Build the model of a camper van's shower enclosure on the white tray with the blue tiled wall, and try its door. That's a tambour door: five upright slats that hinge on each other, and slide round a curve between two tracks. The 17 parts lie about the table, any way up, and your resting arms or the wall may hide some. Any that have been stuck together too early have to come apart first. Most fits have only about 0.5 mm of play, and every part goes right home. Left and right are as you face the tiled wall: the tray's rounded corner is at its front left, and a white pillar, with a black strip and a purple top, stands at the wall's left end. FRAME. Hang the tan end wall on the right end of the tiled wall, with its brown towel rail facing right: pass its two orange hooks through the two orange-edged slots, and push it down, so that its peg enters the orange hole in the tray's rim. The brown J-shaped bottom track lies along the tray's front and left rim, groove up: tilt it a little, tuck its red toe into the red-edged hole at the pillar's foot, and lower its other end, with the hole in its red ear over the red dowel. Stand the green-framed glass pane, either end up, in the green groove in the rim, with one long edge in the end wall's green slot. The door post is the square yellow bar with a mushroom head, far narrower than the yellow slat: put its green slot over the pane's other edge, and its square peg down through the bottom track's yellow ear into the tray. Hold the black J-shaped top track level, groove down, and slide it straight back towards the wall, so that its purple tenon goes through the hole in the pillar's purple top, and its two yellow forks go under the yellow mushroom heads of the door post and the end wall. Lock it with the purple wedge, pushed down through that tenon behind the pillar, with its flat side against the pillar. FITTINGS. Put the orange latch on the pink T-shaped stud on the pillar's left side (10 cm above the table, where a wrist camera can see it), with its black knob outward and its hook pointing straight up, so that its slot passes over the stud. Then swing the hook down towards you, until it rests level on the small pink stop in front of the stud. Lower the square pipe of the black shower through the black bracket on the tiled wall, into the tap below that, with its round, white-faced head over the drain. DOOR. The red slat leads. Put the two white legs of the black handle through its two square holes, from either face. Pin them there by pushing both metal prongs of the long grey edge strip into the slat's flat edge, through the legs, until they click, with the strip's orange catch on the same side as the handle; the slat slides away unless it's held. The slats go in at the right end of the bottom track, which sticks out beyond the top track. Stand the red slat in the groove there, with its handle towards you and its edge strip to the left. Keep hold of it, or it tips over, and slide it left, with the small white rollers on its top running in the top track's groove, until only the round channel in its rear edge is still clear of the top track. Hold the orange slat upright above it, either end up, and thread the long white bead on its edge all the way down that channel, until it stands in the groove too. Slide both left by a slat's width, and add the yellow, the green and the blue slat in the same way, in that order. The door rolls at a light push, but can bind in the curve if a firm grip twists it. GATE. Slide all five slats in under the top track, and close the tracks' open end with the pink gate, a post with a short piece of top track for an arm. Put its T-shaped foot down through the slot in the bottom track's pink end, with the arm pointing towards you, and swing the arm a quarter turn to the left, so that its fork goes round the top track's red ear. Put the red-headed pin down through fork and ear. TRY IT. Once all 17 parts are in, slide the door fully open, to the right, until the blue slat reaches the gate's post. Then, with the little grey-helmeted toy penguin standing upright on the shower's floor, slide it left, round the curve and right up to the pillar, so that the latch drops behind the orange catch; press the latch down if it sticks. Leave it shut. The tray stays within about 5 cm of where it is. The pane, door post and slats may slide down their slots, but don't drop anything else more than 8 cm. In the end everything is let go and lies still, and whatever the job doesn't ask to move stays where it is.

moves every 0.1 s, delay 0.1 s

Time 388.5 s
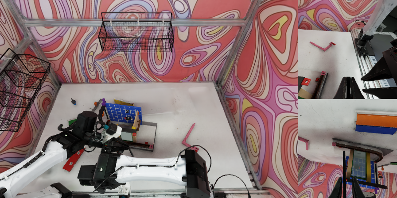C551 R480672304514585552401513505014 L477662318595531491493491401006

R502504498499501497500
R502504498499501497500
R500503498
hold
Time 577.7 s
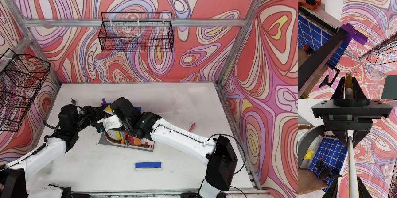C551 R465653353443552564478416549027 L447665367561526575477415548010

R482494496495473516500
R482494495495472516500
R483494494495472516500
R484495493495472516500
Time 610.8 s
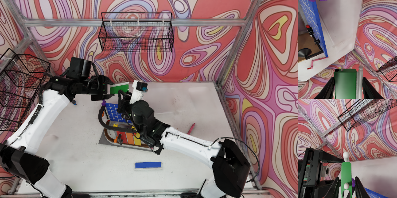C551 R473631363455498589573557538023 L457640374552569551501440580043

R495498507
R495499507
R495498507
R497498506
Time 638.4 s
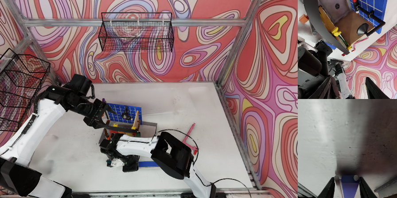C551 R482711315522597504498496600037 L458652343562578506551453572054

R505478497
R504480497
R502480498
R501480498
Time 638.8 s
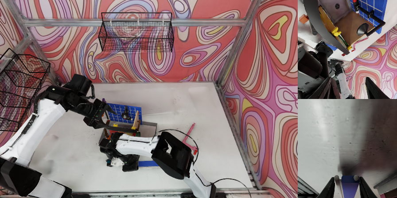C551 R483709315524597503498497600037 L458652343562578506551453572054

R501482499
R500486499
R500493499
hold
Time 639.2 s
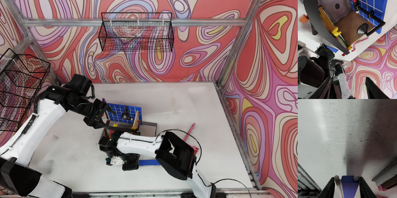C551 R483705315522597504498496600037 L458652343562578506551453572054

R500502499
R499503499
R499503500
R499503500
R499503500
R499503500
R499503500
R500503500
R500502500
R500499503504503500490
R501496505508506501490
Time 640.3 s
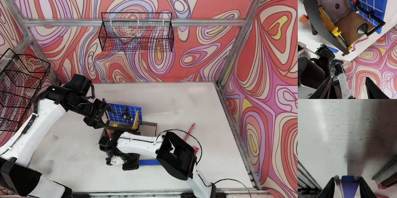C551 R483705315523597504500495600037 L458652343562578506551453572054

R503491509514510501490
R504486513518513502490
R505480514521515504490
R504476515522516506490
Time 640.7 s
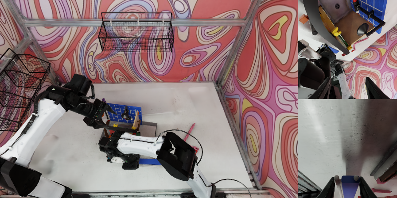C551 R484703317524596514509484598037 L458652343562578506551453572054

R504474515522516507490
R503475516522516507490
R503474515522516508490
R503473514523516509490
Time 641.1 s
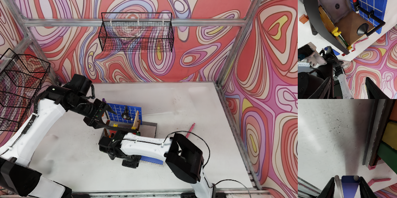C551 R486696321521593530527465590037 L458652343562578506551453572054

R504469513524515510490
R503465512525513510490
R503462512526512510490
R504461512526512511490
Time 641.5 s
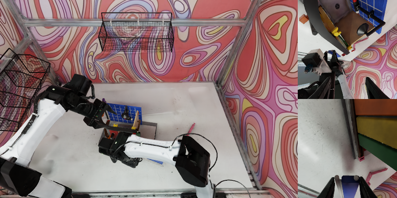C551 R486688322518588544540453579037 L458652343562578506551453572054

R506461512526512511490
R507460513526512511490
R506459514526512512490
R506460515525512512490
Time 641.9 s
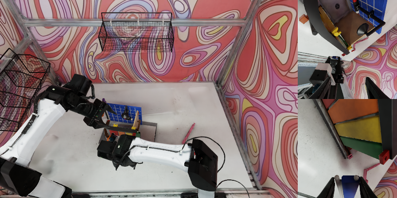C551 R486679324515579560553443563037 L458652343562578506551453572054

R507460516524513513490
R506459517524513514490
R505458517524513516490
R504456516524513517490
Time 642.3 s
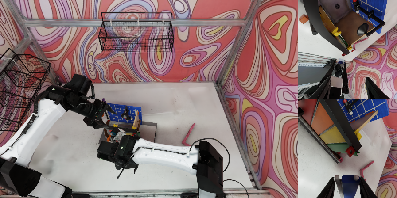C551 R488670327515567573567439543037 L458652343562578506551453572054

R503454516523513519490
R502453516523512520490
R503453516523513520490
R503453517523513521490
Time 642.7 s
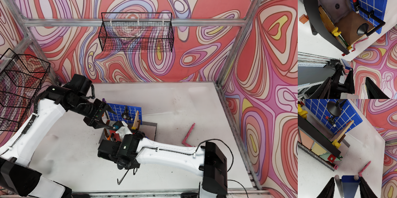C551 R489661330514557581579444525037 L458652343562578506551453572054

R503454516523513522490
R504454515523513522490
R505454514523513523490
R504453514523513524490
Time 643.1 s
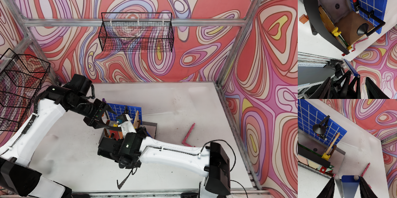C551 R490655333515548587588453510037 L458652343562578506551453572054

R505454513523512525490
R505454512523512526490
R505456511522512526490
R504459510521512527490
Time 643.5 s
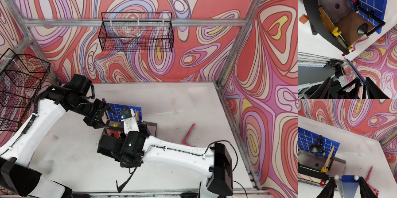C551 R490646335516536592596472494037 L458652343562578506551453572054

R504465510520511526490
R505470509519511525490
R505478508516509521490
R506487507514507516490
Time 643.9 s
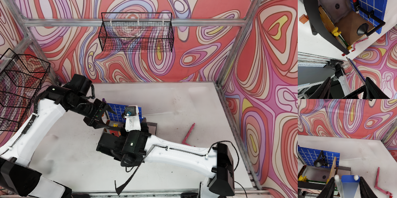C551 R490642336517530594598490486037 L458652343562578506551453572054

R506491505511506511490
R506492505509505508490
R505491505508504507490
R505495504508504505490
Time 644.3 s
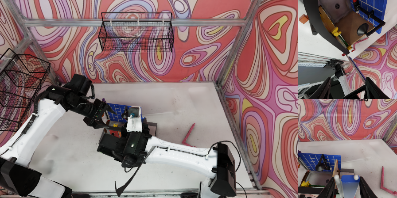C551 R490644336517528595598496483037 L458652343562578506551453572054

R506495504507503504490
R506491504507503505490
R505488504507503505490
R506486504507503505490
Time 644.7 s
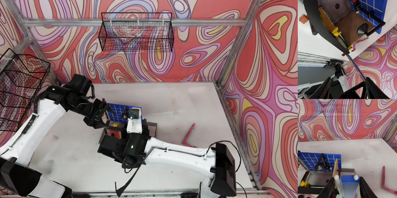C551 R490646336518527595598496483037 L458652343562578506551453572054

R506486503507503504490
R506486503507503504490
R506488503506503503490
R504492502504502502490
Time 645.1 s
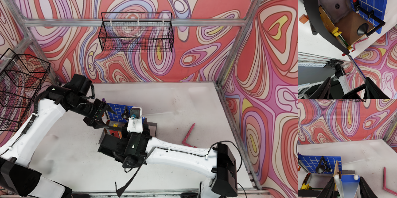C551 R491643337519523595598500481037 L458652343562578506551453572054

R502497501
hold
hold
hold
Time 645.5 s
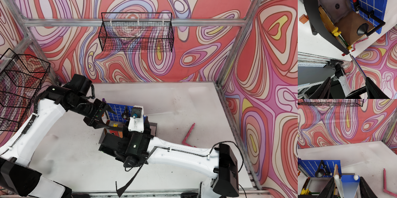C551 R492642337519522596598501480037 L458652343562578506551453572054

hold
R498503499499499500509
R497505498
R496506498
R496506498
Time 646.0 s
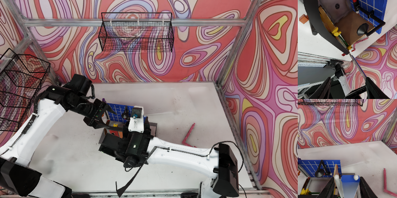C551 R492643337519522596598501480038 L458652343562578506551453572054

R496506498
R496505499
R496504499
R496504499
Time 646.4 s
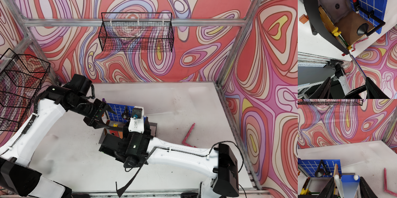C551 R492643337519522596598502480038 L458652343562578506551453572054

R496504499
R497504499
R497504500
R498504500
R498504500
R498504499
R498503499
R499503499
R499501499
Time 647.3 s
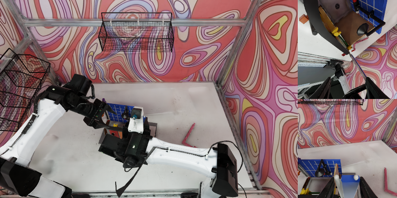C551 R491644337519522596598501480038 L458652343562578506551453572054

hold
hold
R500500498
R501500498
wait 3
